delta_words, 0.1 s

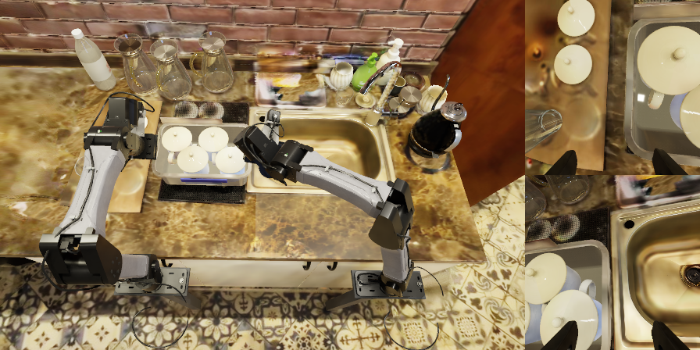R 15 753 490, -10 66 75, 97 22 -6, 59. L -329 753 477, -14 87 48, 99 14 4, 60. Camera 964, 2 89 46, 100 -2 0

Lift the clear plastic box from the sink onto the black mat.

done
